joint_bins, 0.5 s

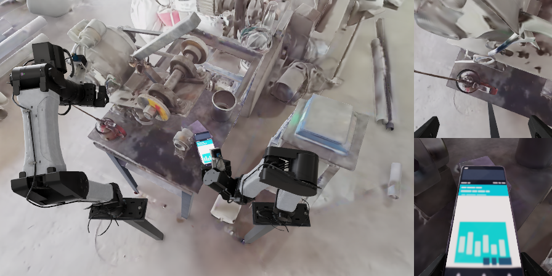R joints 75 96 19 37 44 38, 192 -42 36, 81 35 -47, 34 -94 -11, 76. L joints 13 76 99 -83 7 12, 278 354 324, 50 1 -86, -1 -100 -2, 95. Camera -194 -44 892, 51 2 -86, 3 -100 -1

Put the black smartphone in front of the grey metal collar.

182 121 108 127 144 142 95 128 128 128 128 128 128 255
